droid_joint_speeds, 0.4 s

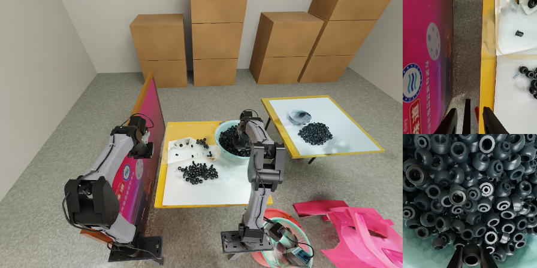R joints -7 112 93 -59 2 -5, 416 -283 101, 20 -4 -98, -4 -100 3, 19. L joints -5 91 83 -64 -1 -5, 350 205 171, 29 0 -96, -1 -100 0, 30. Camera -130 -35 831, 67 -4 -74, -6 -100 0

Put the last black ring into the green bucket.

[0.00, 0.00, -0.04, 0.05, -0.01, 0.00, 0.84, 0.00, 0.00, 0.00, 0.00, 0.00, 0.00, 0.66]
